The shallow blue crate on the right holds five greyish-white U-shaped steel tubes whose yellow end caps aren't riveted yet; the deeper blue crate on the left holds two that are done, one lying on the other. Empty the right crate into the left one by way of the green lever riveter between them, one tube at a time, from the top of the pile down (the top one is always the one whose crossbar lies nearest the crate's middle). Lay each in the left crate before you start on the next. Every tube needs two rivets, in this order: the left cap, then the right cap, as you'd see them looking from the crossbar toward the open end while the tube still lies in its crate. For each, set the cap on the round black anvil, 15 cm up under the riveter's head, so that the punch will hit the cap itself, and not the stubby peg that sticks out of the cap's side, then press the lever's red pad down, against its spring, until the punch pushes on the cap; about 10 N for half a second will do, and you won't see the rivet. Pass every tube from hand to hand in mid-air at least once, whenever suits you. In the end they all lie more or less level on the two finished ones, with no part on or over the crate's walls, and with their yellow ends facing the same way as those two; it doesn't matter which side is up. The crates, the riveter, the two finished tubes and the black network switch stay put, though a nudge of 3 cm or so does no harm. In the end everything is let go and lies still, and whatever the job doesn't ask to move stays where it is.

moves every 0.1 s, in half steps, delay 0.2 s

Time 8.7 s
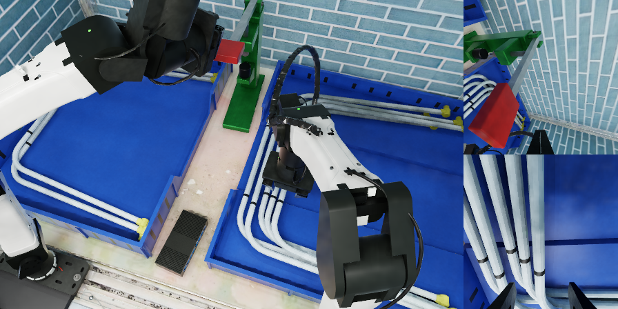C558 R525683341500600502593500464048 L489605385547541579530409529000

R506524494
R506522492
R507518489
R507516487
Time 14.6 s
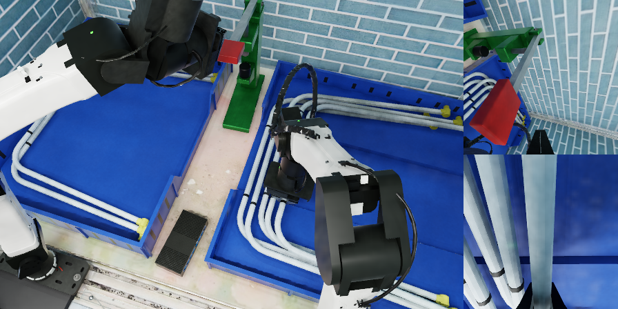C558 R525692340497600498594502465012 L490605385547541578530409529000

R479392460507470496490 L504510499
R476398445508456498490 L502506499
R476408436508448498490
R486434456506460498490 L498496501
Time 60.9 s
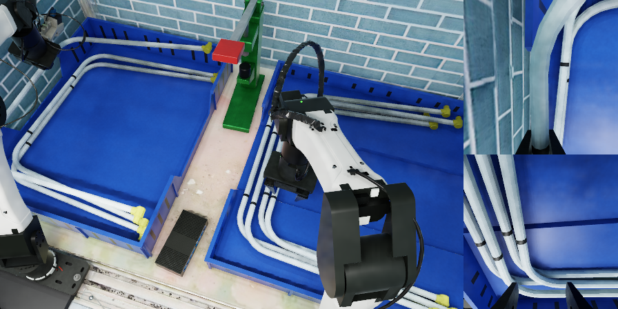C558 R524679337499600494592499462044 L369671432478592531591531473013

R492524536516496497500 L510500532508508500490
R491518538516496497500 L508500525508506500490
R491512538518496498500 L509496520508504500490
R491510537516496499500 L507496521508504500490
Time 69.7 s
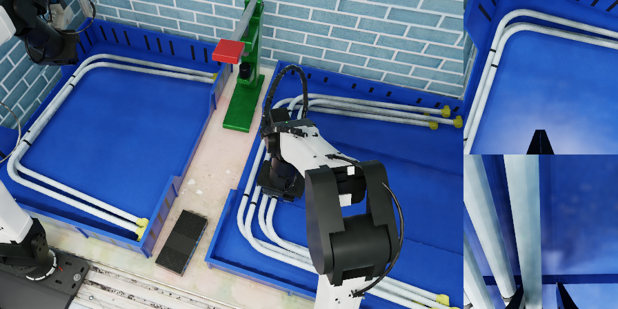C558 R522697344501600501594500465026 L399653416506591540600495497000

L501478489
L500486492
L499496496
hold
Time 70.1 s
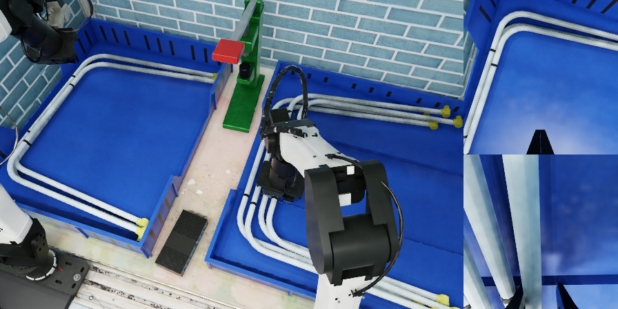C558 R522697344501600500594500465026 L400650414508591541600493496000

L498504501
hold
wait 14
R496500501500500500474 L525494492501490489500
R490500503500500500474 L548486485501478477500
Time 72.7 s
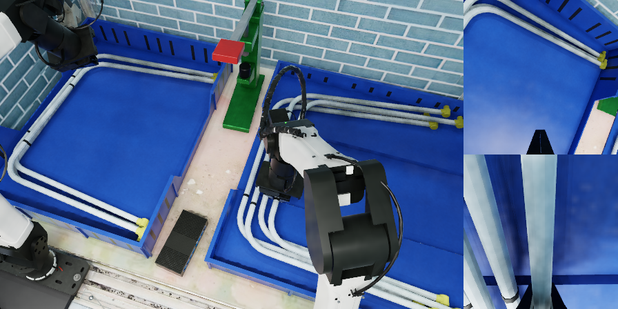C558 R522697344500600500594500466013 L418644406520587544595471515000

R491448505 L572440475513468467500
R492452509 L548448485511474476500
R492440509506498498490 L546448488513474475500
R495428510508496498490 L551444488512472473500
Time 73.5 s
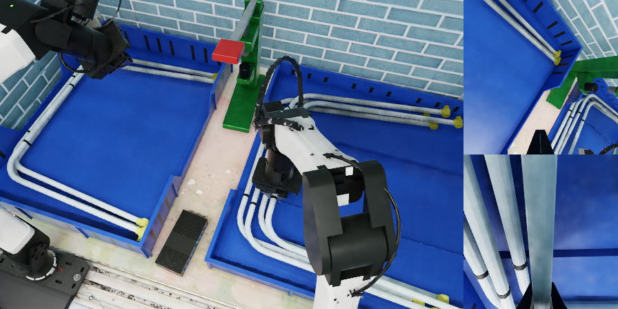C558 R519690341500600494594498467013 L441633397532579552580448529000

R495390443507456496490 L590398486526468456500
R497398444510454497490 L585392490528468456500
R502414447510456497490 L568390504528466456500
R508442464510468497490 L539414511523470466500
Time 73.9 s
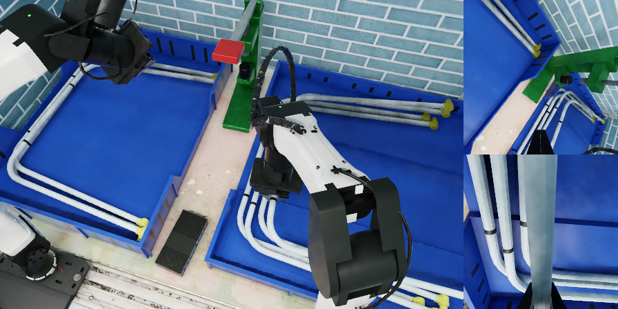C558 R517679335500600493598498480013 L456627392537572559571437533000

R509452462508468498490 L542420512521472466500
R506452460510466499490 L552426511519474467500
R503448455513462500490 L567420506520476462500
R503444451515458502490 L576420503518476459500
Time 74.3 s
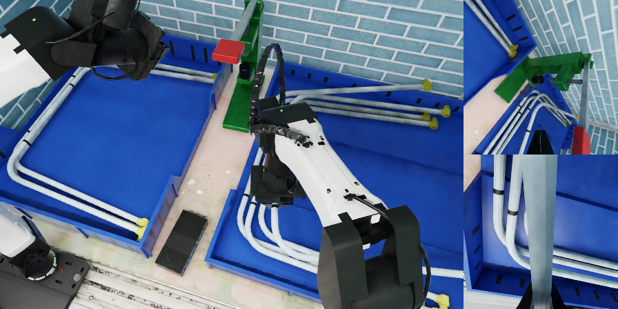C558 R517672327500600493600500496013 L464618390540561568557425534000

R506446452516456503490 L575422504515476455500
R508454458513458502490 L564426505511478457500
R514460458513454502490 L567440500509482463500
R519464454511450503490 L571454492506488471500
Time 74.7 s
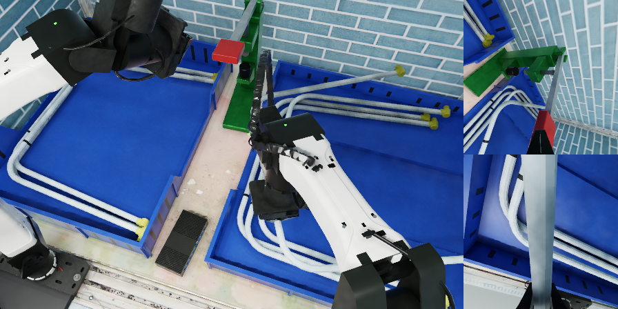C558 R517667318499600494599501514013 L476611388544551574543416533000

R517470467513458502490 L555464493504490478500
R526468469513454502490 L551482490506494486500
R535470470514450504490 L545494490506496492500
R550472465511444503490 L536488493508496493500
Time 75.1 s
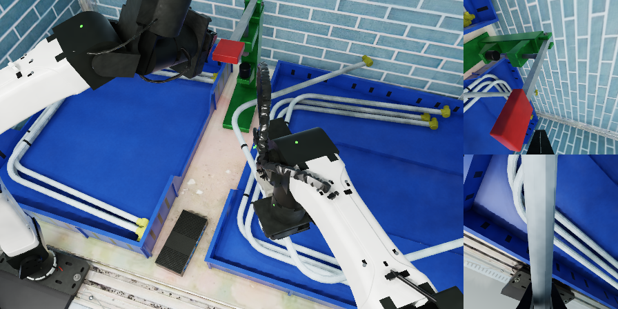C558 R519664310499600494594503533013 L487608386547546575534412533000

R560472464511440503490 L525484500506496492500
R568476468513436502490 L509476508508494491500
R573480471513434500490 L501468510507494489500
R578482475513434500490 L501466510507494489500
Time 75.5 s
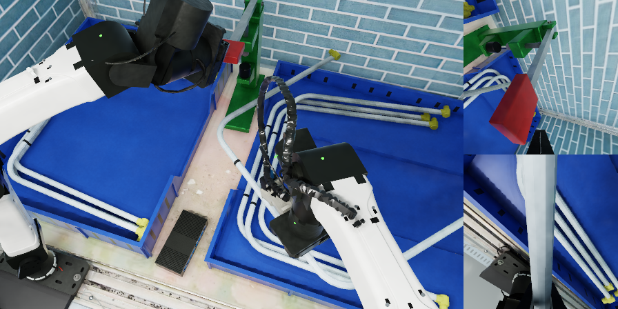C558 R526662303498600494584505554013 L492611383547547574536413533000

R582484481512434498490 L501468510507494489500
R585486484512436498490 L500472508505494490500
R584488488513438496490 L502484506505496494500
R583488491514442498490 L501494504
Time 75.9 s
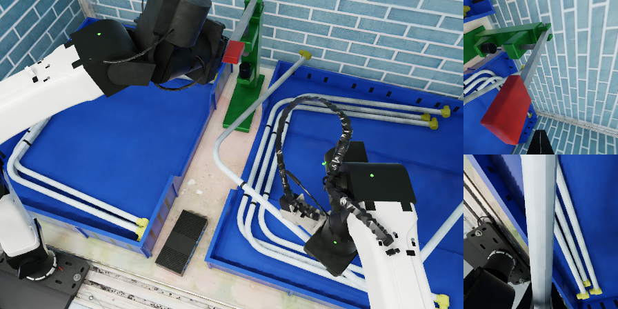C558 R539661297497600494569506572013 L492608384547544576533411532000

R580490494514446498490
R553490502514456498490
R548490506513460496490 L502504499
R545490511513464496490 L502504499
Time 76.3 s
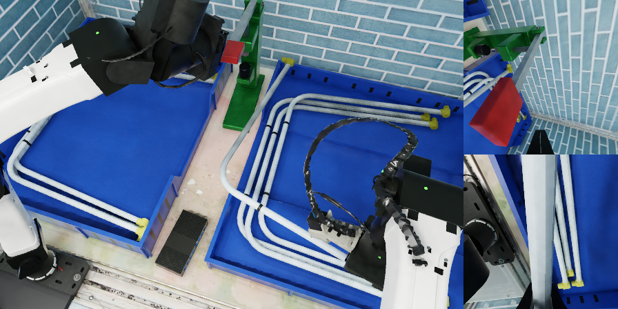C558 R552660293498600493556507583013 L491607385547542578530410531000

R545490511514472498490
R544490513513478496490
R538488515515480495490
R535486516515482495490
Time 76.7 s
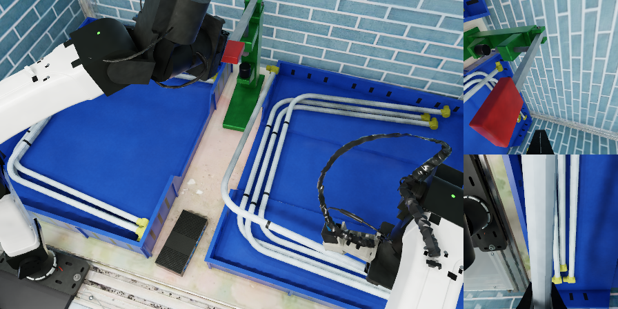C558 R558661290497600493545508589013 L492607385547542578530410531000

R531484518515484495490
R525484519515486495490
R525482519515488493490
R527482519515490493490
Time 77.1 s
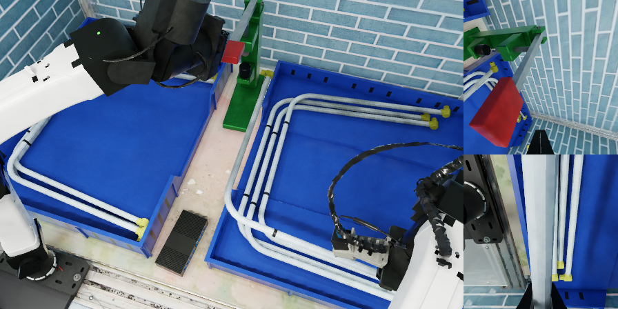C558 R562662289497600493540508591013 L492607385547542578530410531000

R529480518513492494490
R525480519513494494490
R519480521515494493490
R515482520515494493490
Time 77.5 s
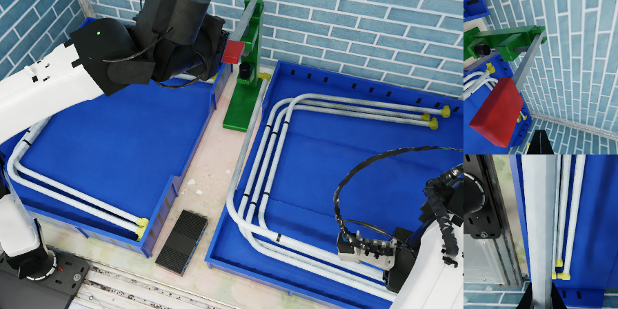C558 R564662289497600492538508592013 L492607385547542578530410531000

R512482519515496493490
R510482520513496494490
R510480520513498494490
R510482518513498496490
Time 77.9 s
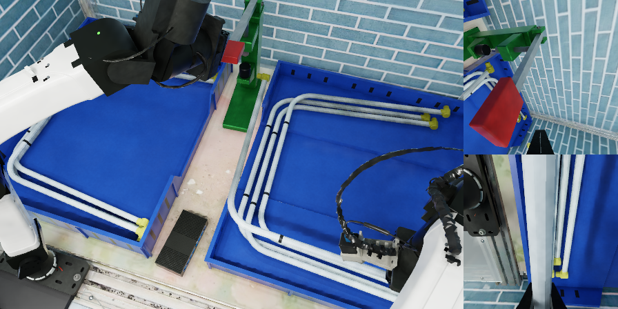C558 R565662289498600493536508593013 L492607385547542578530410531000

R504488513510498497490
R499496509506500500490
R495498506
R495498506
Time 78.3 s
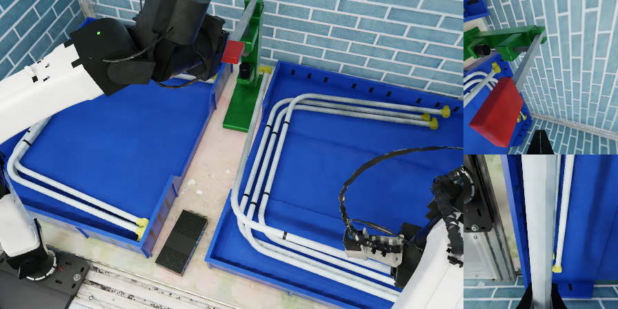C558 R567660291501600496536503593013 L492607385547542578530410531000

R497498503
R497498503
hold
hold
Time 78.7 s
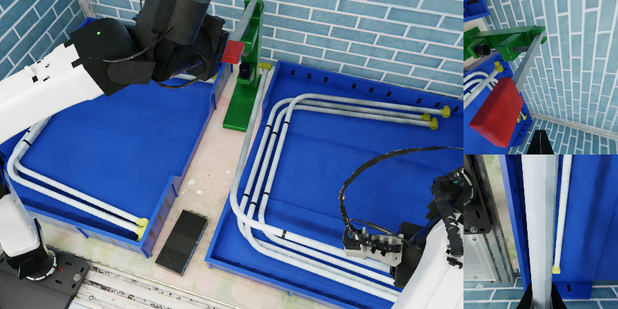C558 R566659291500600498536502593013 L492607385547542578530410531000

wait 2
R488500502500506500490
R476500503498510501490
R455498510498512501490
R440498510498512501490
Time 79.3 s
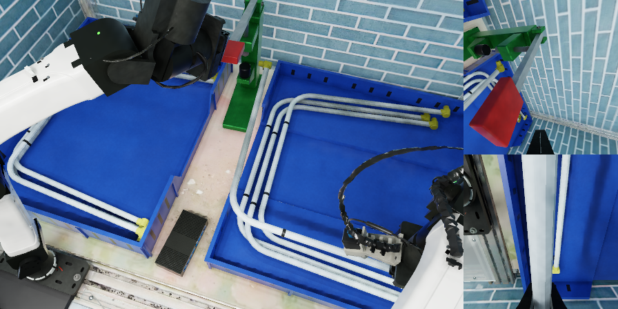C558 R566659292500600499536501593013 L492607385547542578530410531000

R438500509497508503490
R443504505496506501490
R459510502494506502490
R473514502496504501490
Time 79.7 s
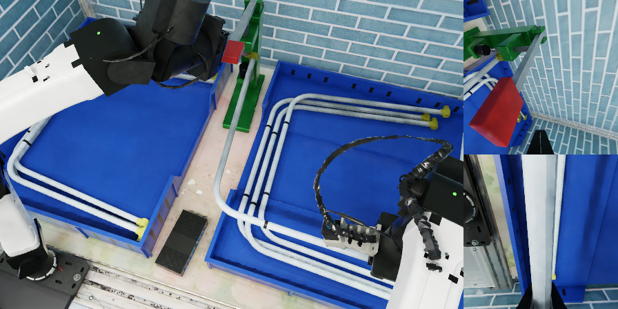C558 R557658296501600501535499593013 L492607385547542578530410531000

R487522500
R494526500498500501490
R497526499 L499532498491500505500
R500522500 L499562496482500510500
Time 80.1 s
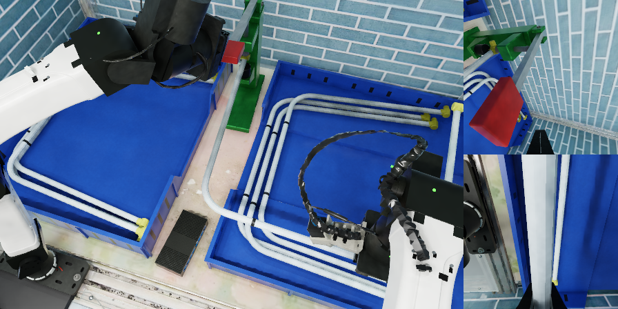C558 R553658296500600499536501593013 L492607385547542577530410531000

R499520498 L500592494475500514500
R499516498 L497584497477500514500
R499514498 L495594497473498515500
R500512500 L493588498474498512500
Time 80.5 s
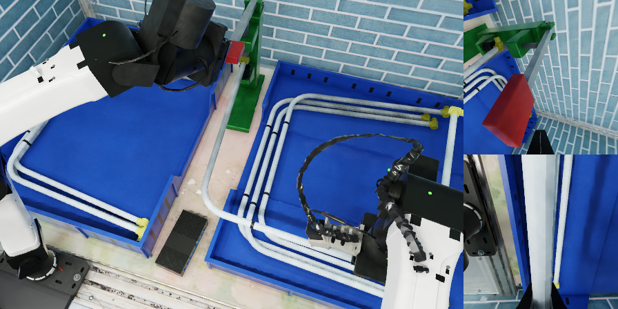C558 R552660296500600499536501593013 L493613384547548574534413535000

R499512498 L491592497473498515500
R499512498 L489588499476498516500
R502510499 L489590499476498516500
R502506499 L487584500476496516500
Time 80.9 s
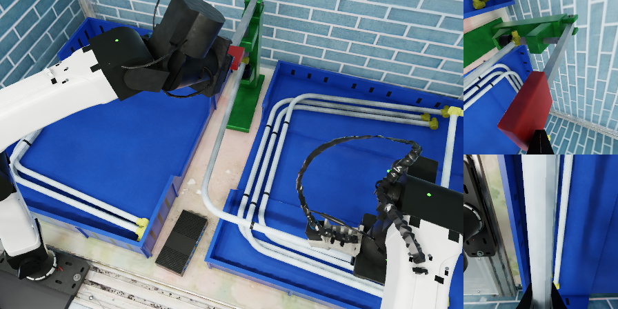C558 R552660296500600499536501593013 L494619383546554570536416541000

L485582498478496515500
L485578498478496517500
L483568499481496514500
L483564499481496514500
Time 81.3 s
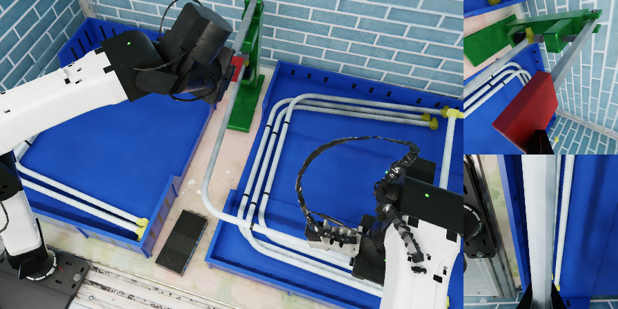C558 R552662295499600499536501593013 L494626383544560566539420546000

L483560499483496514500
L483562499483496514500
L483562499483496514500
L483558499483496514500
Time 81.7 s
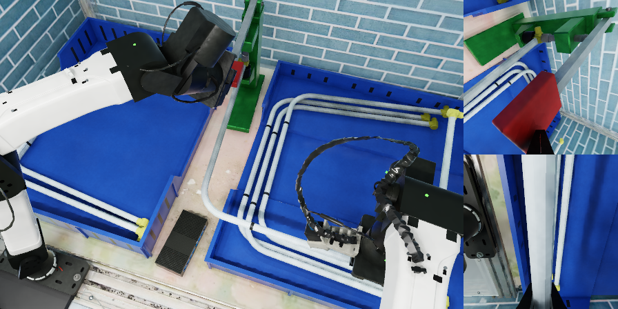C558 R552662296499600499536501593013 L494631383543564564541423550000

L481554500485496513500
L481550500487496512500
L483544499489498512500
L481542500489496512500
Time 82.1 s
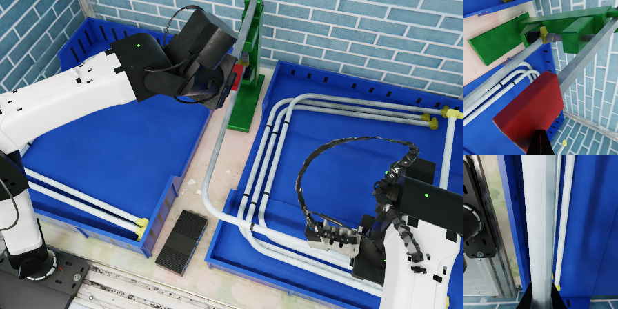C558 R552662295500600499536501593013 L494633383542566562542425552000

L481542500489496512500
L483540499489496512500
L483534499493498511500
L487522500496498508500
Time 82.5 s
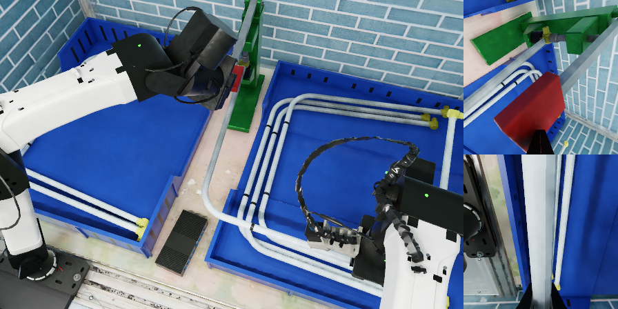C558 R552662295500600499536501593013 L494634383542567561542426553000

L491510499
L491510499
L491510499
L492532496488498510500
L492550494481498514500
L491562492476500518500
L491564492478500517500
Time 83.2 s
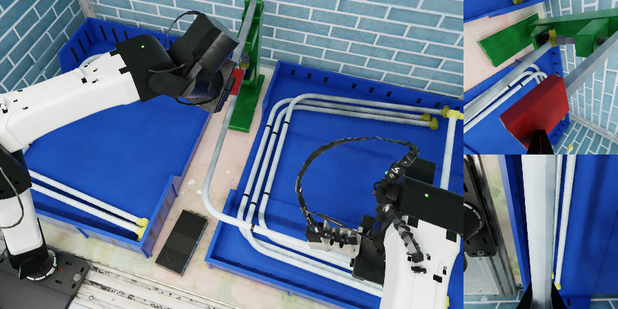C558 R553662295500600498536502593013 L493637383539570560543429555000

L493574492477500520500
L493582490475500520500
L494588489473502521500
L492596488474502523500
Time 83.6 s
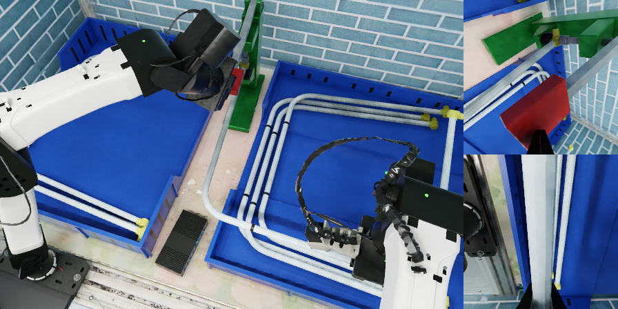C558 R553662295500600498536502593013 L493637383539572557543431558000

L493600490474502523500
L494604489472502525500
L494610487470502526500
L494614487471502528500
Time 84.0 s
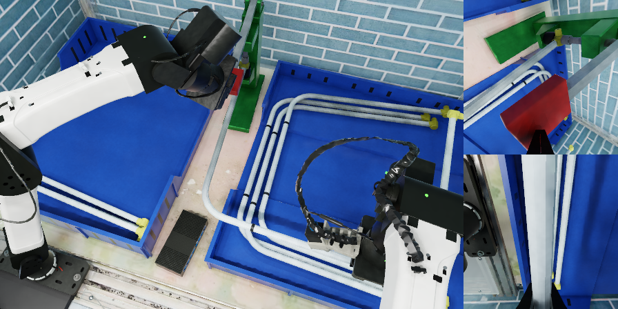C558 R553662295500600498536502593013 L493637383538574555543433560000

L491614486473502527500
L491614486473502527500
L491614486475504527500
L491614486475504527500
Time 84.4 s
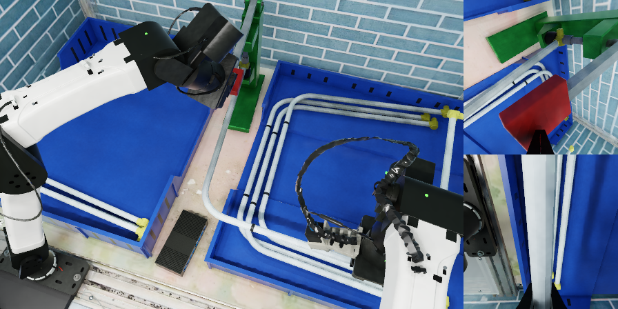C558 R553662295500600498536502593013 L493637383538575554543434561000

L491614486474504525500
L491614486474504525500
L491614486474504525500
L491614486475504527500
L491614486475502527500
L492602488478502524500
L492592488482502522500
L491564492493502517500
L490534495501502510500
L491506497510502505500
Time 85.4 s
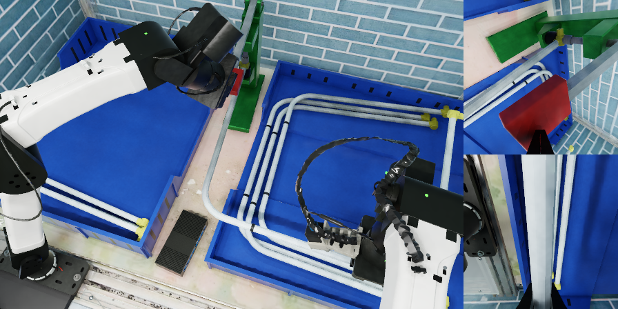C558 R553662295500600498536502593013 L493637383538575554543434561000

L489476499520502502500
L489456499525502500500
L487428498530500495500
L487398498536500489500
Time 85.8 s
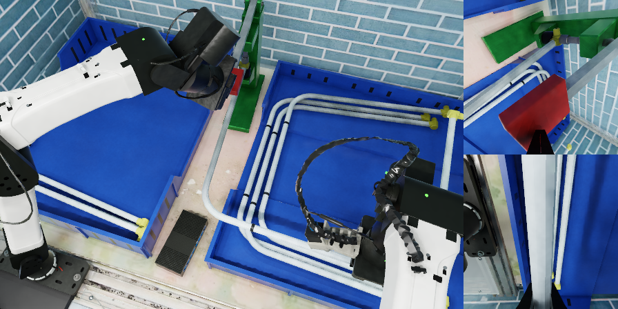C558 R553662295500600498536502593013 L493637383539572557542431558000

L490376501540498481500
R501490502 L491356490543498476500
R500480500 L486348481543498476500
R501478497 L485368480537498478500
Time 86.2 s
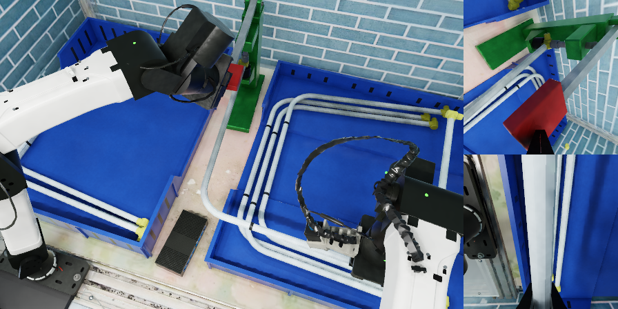C558 R552662296498600499536502593013 L491631383540566564542425551000

R482480502497502497490 L468390472527500487500
R463484509497504497490 L454410466517500495500
R440488517497508497490 L434436462507502508540
R430494518495514497490 L419450463498504520540
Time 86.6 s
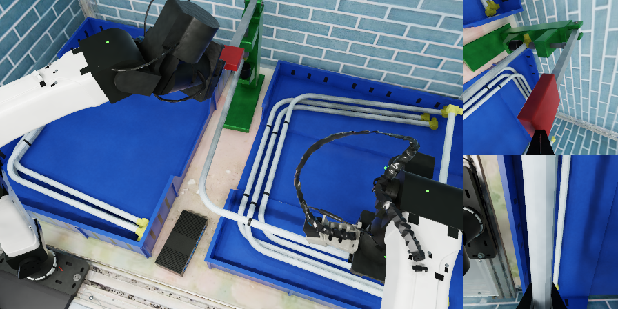C558 R551659297498600500536501593013 L490620380543556571538418542000

R447498510495520497490 L429450468499504517534
R449500512494524495490 L433450473496504514509
R446500515496526493490 L433454473495506510505
R439502519497524490490 L428458477491504511500
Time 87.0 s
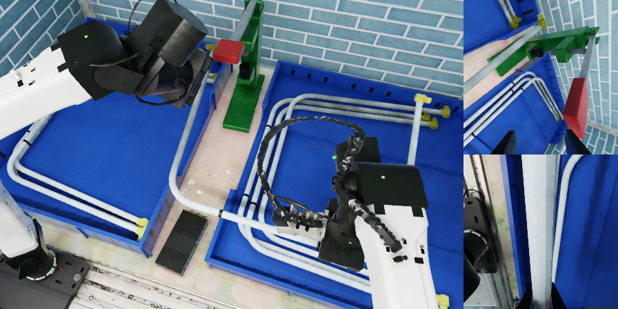C558 R537658302495600501533501594013 L480621375535567566551427547045

R436504524499522490490 L426462479490504509500
R438506530503526491490 L431462482490504509500
R436504537505526490490 L433472481488504510500
R457504530505524490490 L449466485493504504500
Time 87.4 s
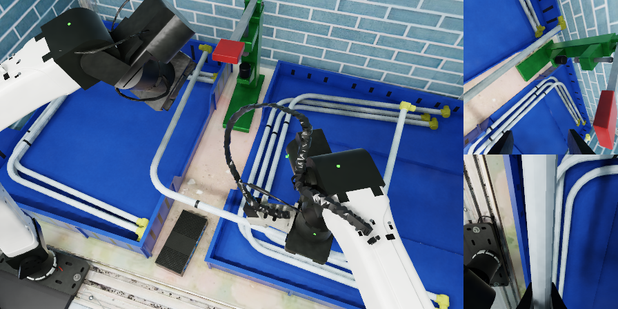C558 R526659303495600498537504593013 L471623373526576560559438553047

R456504533507522489490 L452474486493502504500
R452504534507522487490 L450482488493502504500
R439506540508518485490 L445488490490500507500
R457506537508516487490 L455484491495502504500
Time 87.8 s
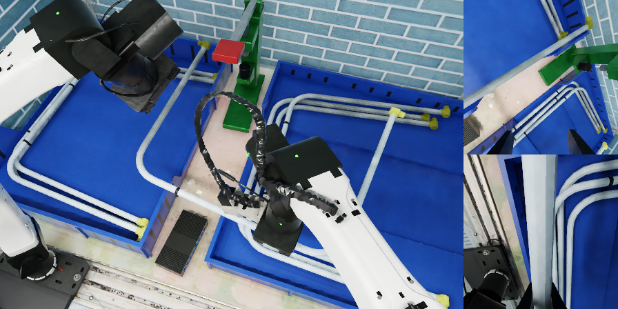C558 R513660307494600496545506589013 L461627371516585550565453560047

R459508536510518486490 L455492489494502508500
R455506537510518486490 L453502490493502511500
R442506543510516484490 L443510491490500514500
R458508538512512486490 L454502494494500508500
